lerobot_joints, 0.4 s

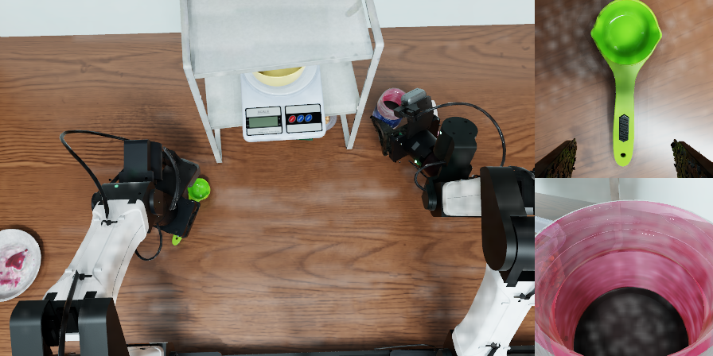R joints 0 119 45 53 -27 -10, 485 -184 83, 85 43 -31, 45 -89 0, 58. L joints 0 87 48 -38 6 24, 289 234 71, 23 -10 -97, -39 -92 0, 53. Camera 33 40 911, 36 3 -93, -1 -100 -3
{"right_j1.pos": 0.3, "right_j2.pos": 119.0, "right_j3.pos": 45.1, "right_j4.pos": 53.5, "right_j5.pos": -26.9, "right_j6.pos": -9.6, "right_grip.pos": 65, "left_j1.pos": 0.1, "left_j2.pos": 86.7, "left_j3.pos": 47.8, "left_j4.pos": -37.9, "left_j5.pos": 6.0, "left_j6.pos": 23.7, "left_grip.pos": 59}

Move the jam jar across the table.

{"right_j1.pos": 5.7, "right_j2.pos": 132.8, "right_j3.pos": 66.3, "right_j4.pos": 46.9, "right_j5.pos": -1.7, "right_j6.pos": 0.0, "right_grip.pos": 20, "left_j1.pos": 0.1, "left_j2.pos": 86.7, "left_j3.pos": 47.8, "left_j4.pos": -37.9, "left_j5.pos": 6.0, "left_j6.pos": 23.7, "left_grip.pos": 59}
